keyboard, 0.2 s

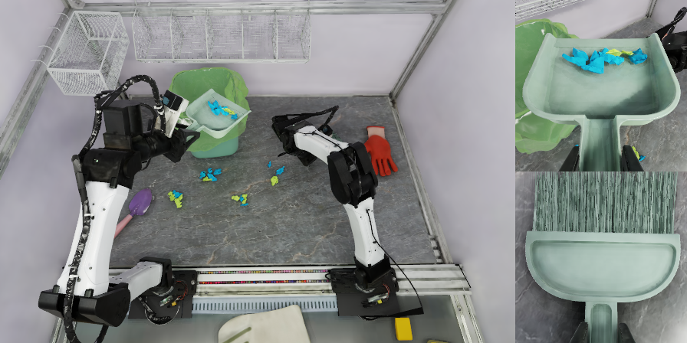R 213 912 573, 53 79 32, 50 1 -86, 22. L -163 586 428, 54 53 65, 79 -6 -61, 26. Camera 935, 1 88 48, 100 -1 0

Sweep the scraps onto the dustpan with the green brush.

R> x22 L> a20 f3 w17 q1 x26
